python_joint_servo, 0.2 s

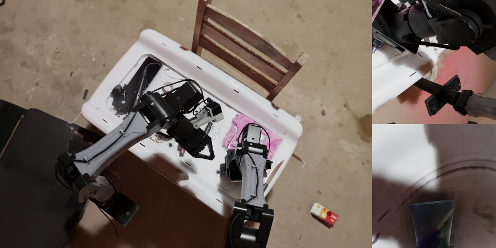R joints 23 117 82 -58 -10 74, 319 -56 17, -13 14 -98, -77 -63 1, 20. L joints -17 89 95 -78 43 -12, 269 31 272, 2 -71 -71, -22 -69 69, 59. Camera 66 -53 1228, 24 17 -96, 58 -82 0
right.servo_j([0.404, 2.039, 1.440, -1.019, -0.171, 1.284])
right.gripper.move(0.020)
left.servo_j([-0.300, 1.546, 1.660, -1.357, 0.746, -0.211])
left.gripper.move(0.059)

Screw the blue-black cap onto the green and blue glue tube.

right.servo_j([0.404, 2.038, 1.442, -1.022, -0.171, 1.284])
right.gripper.move(0.038)
left.gripper.move(0.060)
